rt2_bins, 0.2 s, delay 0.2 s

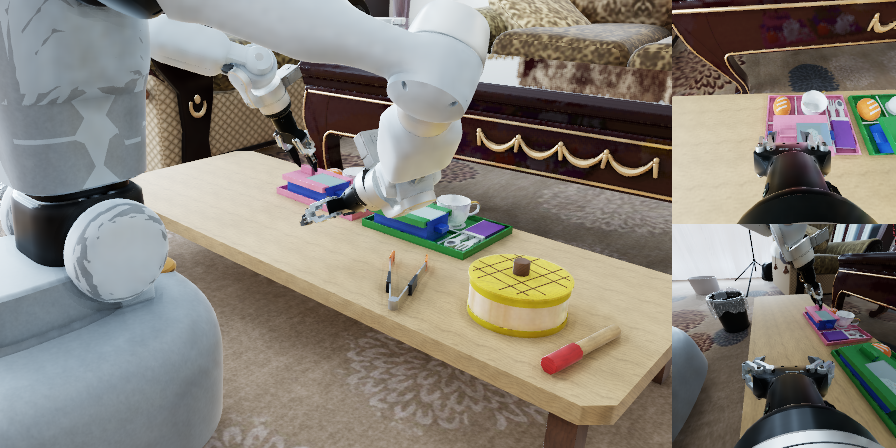R 456 -69 262, 19 80 -57, 97 -23 -1, 100. L 687 192 267, 49 -5 -87, -7 -100 2, 57. Camera -434 -880 733, 70 61 -37, 66 -75 1

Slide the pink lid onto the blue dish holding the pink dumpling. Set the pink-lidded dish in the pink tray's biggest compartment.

0 128 128 128 128 128 128 3 129 127 128 128 128 128 105
